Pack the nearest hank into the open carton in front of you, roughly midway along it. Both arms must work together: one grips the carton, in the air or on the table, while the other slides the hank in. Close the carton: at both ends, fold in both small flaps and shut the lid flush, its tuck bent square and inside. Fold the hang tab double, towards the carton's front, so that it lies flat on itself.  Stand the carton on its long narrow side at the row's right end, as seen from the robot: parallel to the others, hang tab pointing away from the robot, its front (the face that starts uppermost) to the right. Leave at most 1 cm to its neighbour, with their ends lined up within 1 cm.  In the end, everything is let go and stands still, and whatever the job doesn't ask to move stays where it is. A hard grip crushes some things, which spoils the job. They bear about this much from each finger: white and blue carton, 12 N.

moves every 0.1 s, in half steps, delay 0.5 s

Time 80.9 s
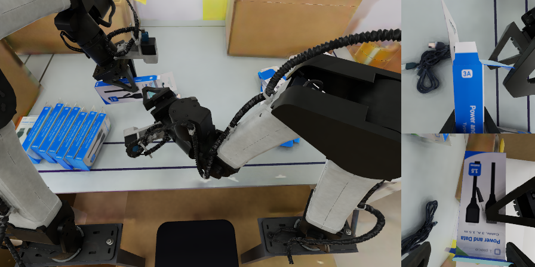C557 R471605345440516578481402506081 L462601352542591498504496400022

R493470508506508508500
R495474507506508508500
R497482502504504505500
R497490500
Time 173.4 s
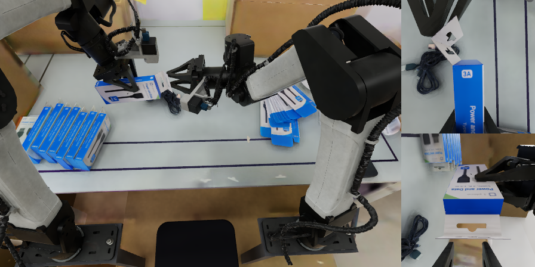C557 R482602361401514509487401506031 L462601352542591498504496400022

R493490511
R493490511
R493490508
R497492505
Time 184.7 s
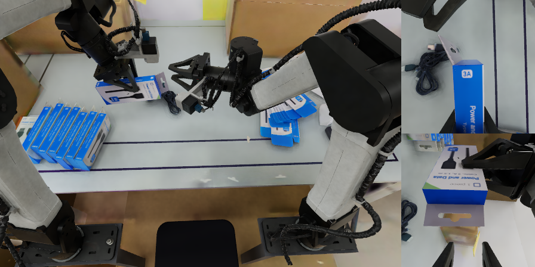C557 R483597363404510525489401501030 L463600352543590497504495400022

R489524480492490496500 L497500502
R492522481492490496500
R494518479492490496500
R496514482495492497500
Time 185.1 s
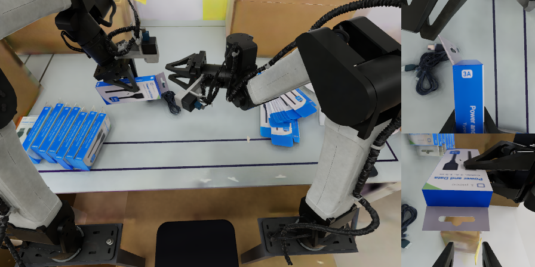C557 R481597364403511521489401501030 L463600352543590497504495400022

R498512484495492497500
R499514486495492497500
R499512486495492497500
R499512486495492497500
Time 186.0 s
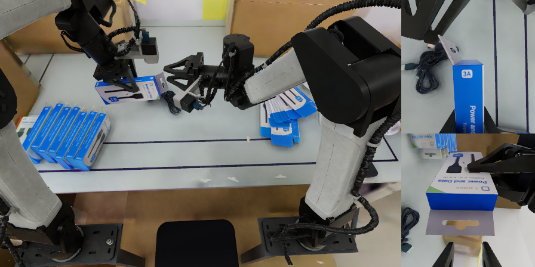C557 R480600363402513518488401503030 L462601352542591498504495400022

hold
hold
R501498494
R501498489
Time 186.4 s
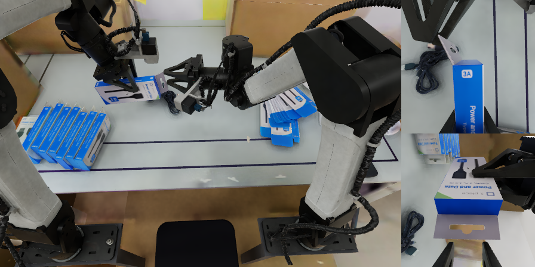C557 R480601362402514516487401504030 L462601352542591498504495400022

R503498485
R506498482
R508498481
R508492481
R506486485
R506484488
R504482489505502503500
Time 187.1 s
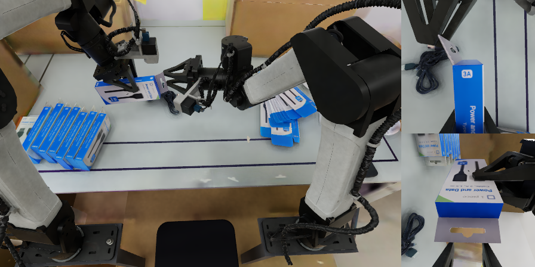C557 R480602360402514515486401505030 L462601352542591498504495400022

R504482489505502503500
R504482489505502503500
R505482491505502503500
R502482493505502503500
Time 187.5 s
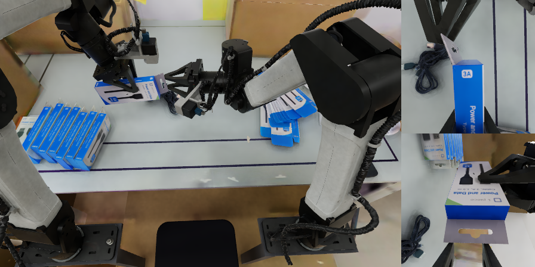C557 R480603360402515515486401506030 L462601352542591497504495400022

R500484500
R498488501
R500494503
hold
hold
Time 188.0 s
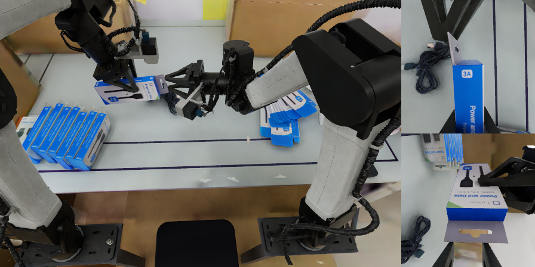C557 R481602358402515515486401505030 L462600352542591498504495400022

hold
hold
R531496506
R560492508
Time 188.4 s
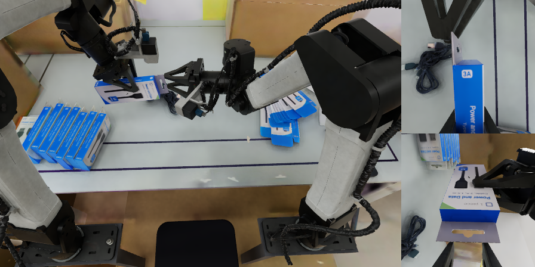C557 R481600358402513516487401503030 L462600352542591498504496400022

R574490510
R585484504499498498516
R581484490495494497516
R572486479495492497509
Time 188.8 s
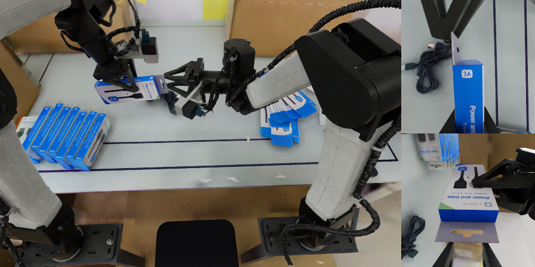C557 R482600358402513516488401503030 L462600352542591498504496400022

R575484476495490497515 L499502496501490502500
R577488475492490496515 L495502494502478503500
R574492475489492496508 L491502489502470506500
R550504476488492497500 L485496484503458508500
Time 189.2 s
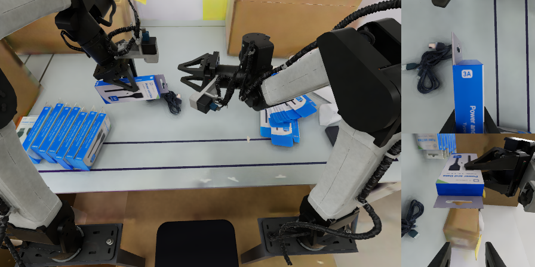C557 R493595360403511520489401502045 L462600353542591498504496400022

R523518477488490497500 L482492486507450512500
R508528481486490498500 L479496486507446515500
R506526488488492497500 L480500488507442515500
R505524491489494499500 L479504489507440515500
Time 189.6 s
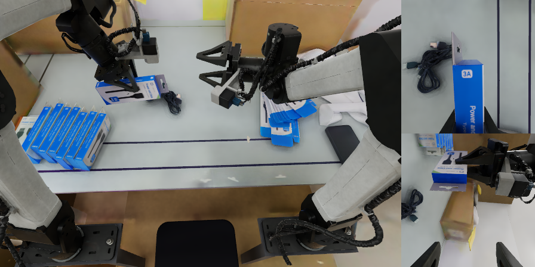C557 R505588359403511521489401499060 L462602352542591500510496401022

R507522492490494497500 L474506487507438515500
R506518495492496499500 L470506488508438517500
R506516498492498499500 L469504489509438518500
R503510500 L467506488509438518500
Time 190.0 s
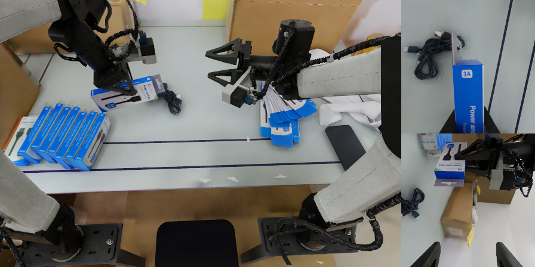C557 R507587358402511519488401500060 L460601349537592511532498405022

R500510503 L466510486511436517500
R500508503 L462518481511436517500
R501506504 L460522481511436517500
R500500503 L457526481514434517500
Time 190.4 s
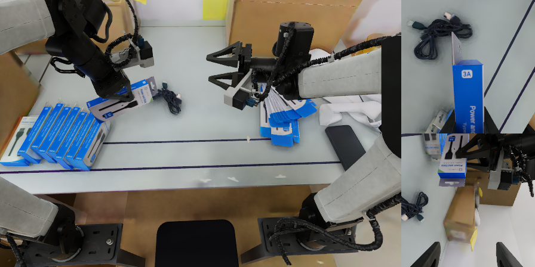C557 R508589356402512516488401502060 L458602345527594519555501417022

L455528482514434517500
L455534482516436518500
L457534488516440518500
L462528494517450515500
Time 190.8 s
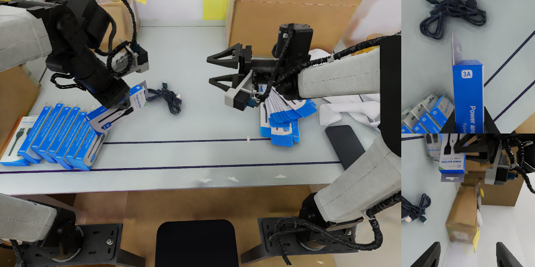C557 R508590356402513516487401505060 L455605340516596525575505434022

L467522500516458513500
L470516504517464512500
L474514503517470512500
L476512501516476510500
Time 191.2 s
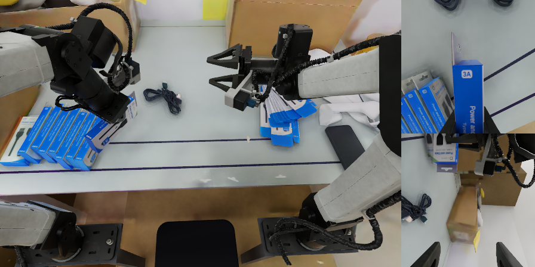C557 R508590356402513516487401505060 L451612334502596528589511456022

L477510503514478512500
L477508503514480512500
L478508502513480510500
L477510500513482510500
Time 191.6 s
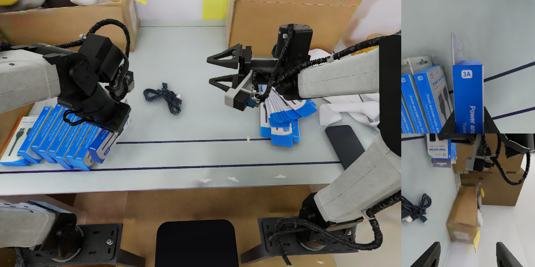C557 R508590356402513516487401505060 L448617332494596529595515471022

L478506502513484510500
L481500505513488510500
L483494508513490510500
L483494508512492509500
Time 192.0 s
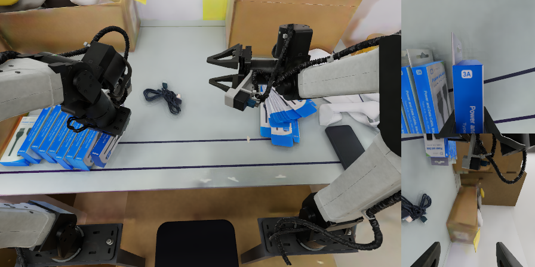C557 R508590356402513516487401505060 L447619331491595529596516477022

L485494507510494510500
L485494507510494510500
L485496504509494508500
L488498501507496505500
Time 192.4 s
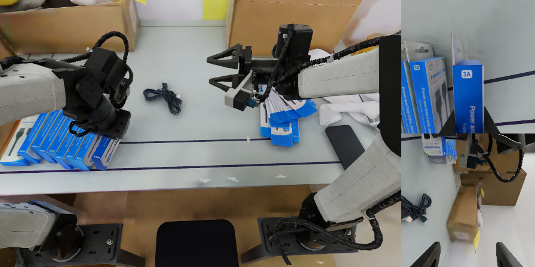C557 R508590356402513516487401505060 L447620331489595530597517481022

L491498502504498505500
L497498502
hold
hold
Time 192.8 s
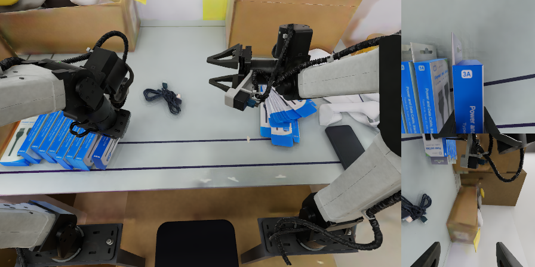C557 R508590356402513516488401505060 L445620332486594533597520483022

hold
hold
L494512502
L487522503
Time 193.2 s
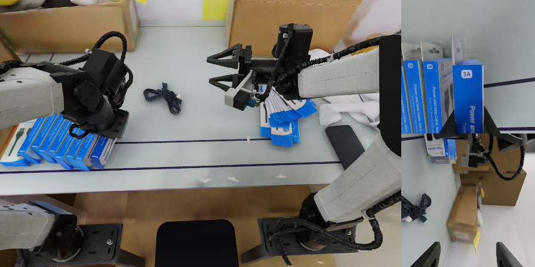C557 R508590356402513516488401505060 L445619332484593534596522484022

L486524501
L486526501
L487524503497504500500
L487526503497506500500
L488526501496506498500
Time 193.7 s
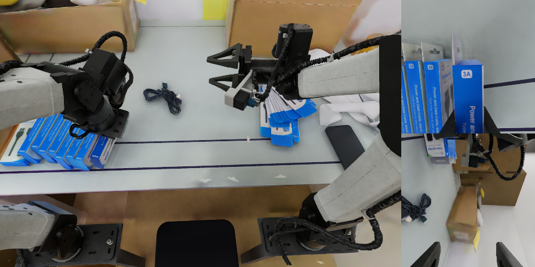C557 R508590356402513516488401505060 L444620332484593535596522485022

L491526502496506498500
L497528502496506498500
L500528500495506497500
L500524497493504498500
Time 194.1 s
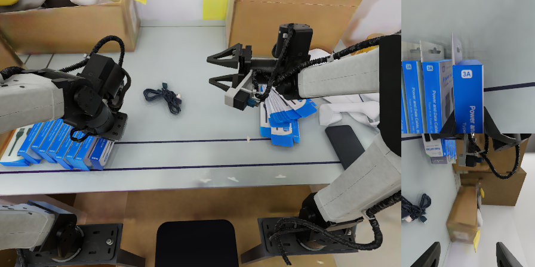C557 R508590356402513516488401505060 L442623332484592535596523485022

L500516497495504497500
L500514497495504497500
L502514496495504497500
L501514494493504498500
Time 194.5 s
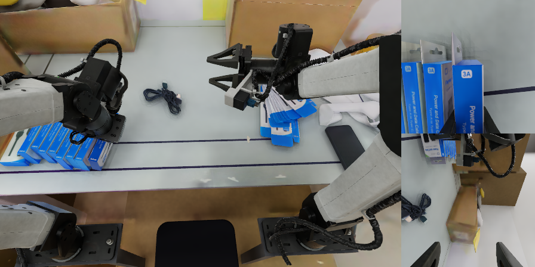C557 R508590356402513516488401505060 L441625333483592536596523485022

L502512496493504498500
L502508496496502498500
L502504499
hold
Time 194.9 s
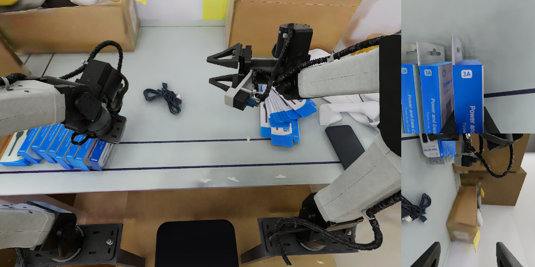C557 R508590356402513516488401505060 L441625333484592536596523485022

hold
hold
hold
hold
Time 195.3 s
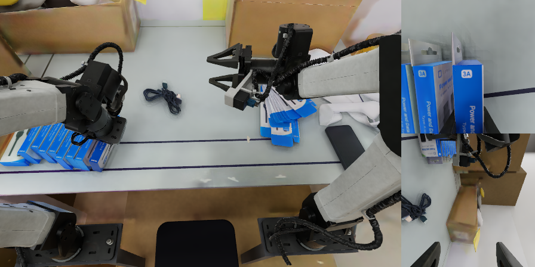C557 R508590356402513516487401505060 L441627333485593535596522483022

hold
L500502497499500498514
L500502497499500498505
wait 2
L498496501
L498496501
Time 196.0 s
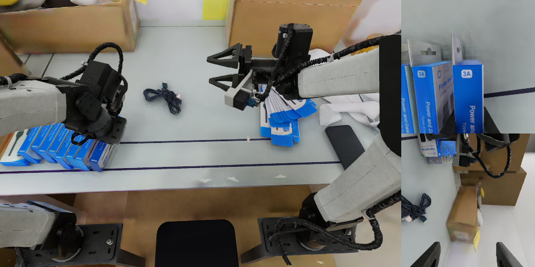C557 R508590356402513516488401505060 L441627333485593534596522482027

hold
L500486497
L503476495
L502462496
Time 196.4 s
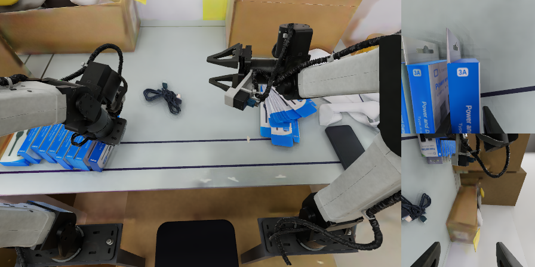C557 R508590356402513516488401505060 L441627332486593534596521482027

L501448502
L501426507
L502412509
L500398503501500502512
L498390494498500501512
L494394487497500502528
L492398481497500502521
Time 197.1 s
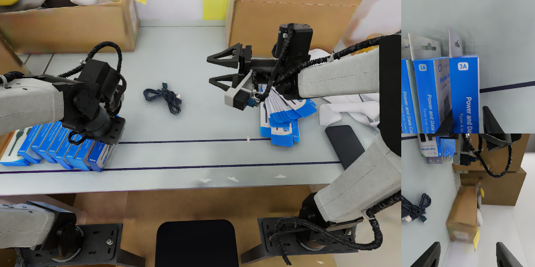C557 R508590356402513516488401505060 L442622333486593534596521482027

L493432478494500502511
L493460478494500502500
L493482478494500502500
L495484484
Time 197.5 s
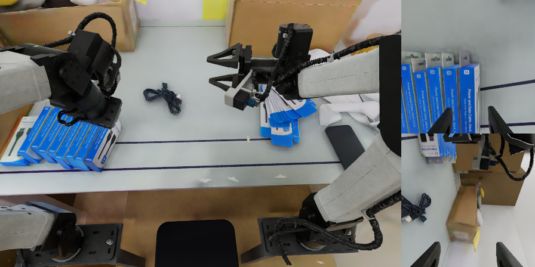C557 R508590356402513516488401505060 L442606336487592536596521483054

L497482490
L498482494
L498482497
L499484498
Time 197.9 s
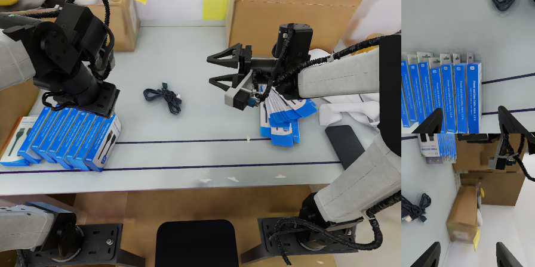C557 R508590356402513516488401505060 L442602334486593534596521482060

L500490500
hold
hold
hold
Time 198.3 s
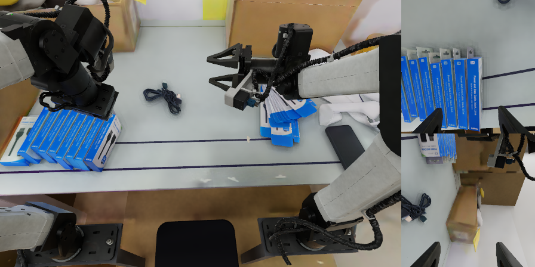C557 R508590356402513516488401505060 L442600333486593533596521482060

hold
hold
hold
hold
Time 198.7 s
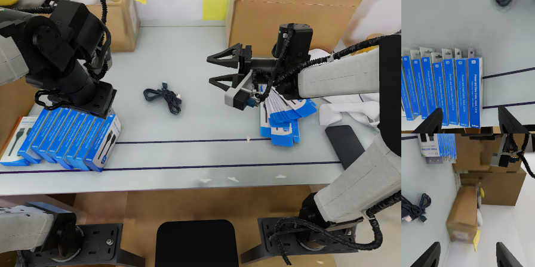C557 R508590356402513516488401505060 L442599333486593534596521483060

hold
hold
hold
hold
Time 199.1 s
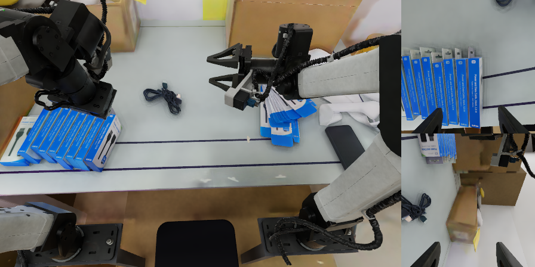C557 R508590356402513516488401505060 L442599333486593534596521483060

hold
hold
hold
hold
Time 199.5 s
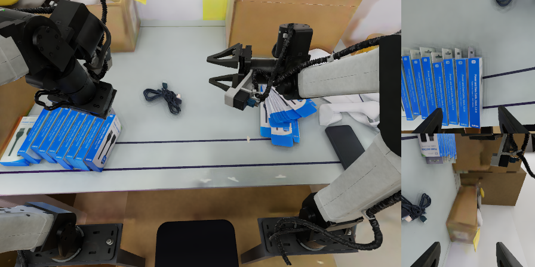C557 R508590356402513516488401505060 L442599333486593534596521483060

done
